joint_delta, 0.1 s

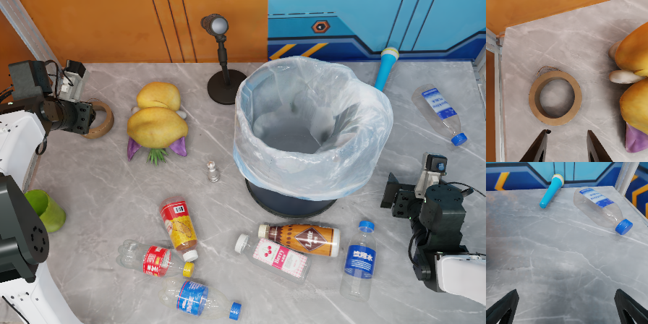R joints 1 89 21 42 8 4, 377 -320 67, 89 -12 -45, -13 -99 0, 93. L joints 14 119 97 -32 10 25, 529 412 111, 60 -2 -80, -20 -97 -12, 38. Camera -4 -5 854, 48 6 -88, 2 -100 -5

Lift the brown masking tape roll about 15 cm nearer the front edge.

L502630721264540580499
